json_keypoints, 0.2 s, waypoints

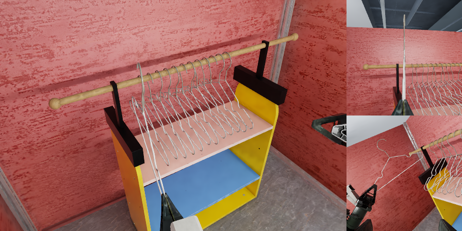R 214 -102 629, 56 81 18, 77 -43 -47, 71. L 225 255 621, 86 -16 49, -18 -98 -1, 2. Camera -2 351 952, 73 -37 -57, -47 -88 -3
{"right": {"points": [146.8, -199.3, 608.0, 179.5, -82.7, 650.3, 249.1, -121.9, 607.7]}, "left": {"points": [121.8, 273.8, 562.2, 222.6, 243.7, 620.9, 226.6, 265.4, 621.1]}}

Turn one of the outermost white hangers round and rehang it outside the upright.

{"right": {"points": [146.9, -199.3, 607.9, 179.6, -82.8, 650.1, 249.0, -121.9, 607.9]}, "left": {"points": [115.7, 282.8, 559.6, 207.3, 233.1, 619.9, 212.5, 252.0, 624.2]}}
